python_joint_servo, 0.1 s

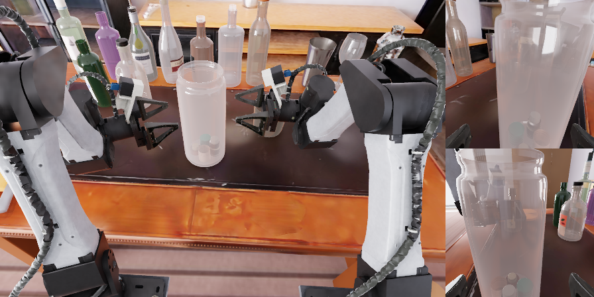R joints 8 131 63 81 -83 15, 403 0 152, -2 100 3, 100 2 -2, 93. L joints 18 114 35 79 82 -4, 367 176 145, 45 -89 0, -89 -45 7, 93. Camera -86 28 531, 68 2 -74, 5 -100 2
right.servo_j([0.147, 2.281, 1.097, 1.418, -1.440, 0.257])
right.gripper.move(0.093)
left.servo_j([0.315, 1.992, 0.613, 1.371, 1.424, -0.070])
left.gripper.move(0.093)

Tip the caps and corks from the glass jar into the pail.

right.servo_j([0.159, 2.325, 1.130, 1.487, -1.464, 0.307])
left.servo_j([0.308, 2.018, 0.631, 1.468, 1.460, -0.103])
